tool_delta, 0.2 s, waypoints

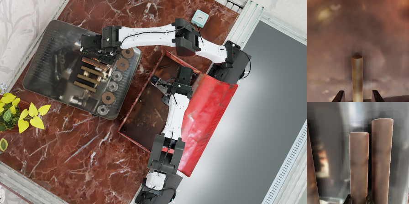R -189 1178 334, -19 97 12, 38 -4 92, 17. L 70 1252 168, -14 99 10, 60 0 80, 32. Camera 1292, 0 99 11, 100 0 0

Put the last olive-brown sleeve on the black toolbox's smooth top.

R508487498504505499483 L498500510500500500501
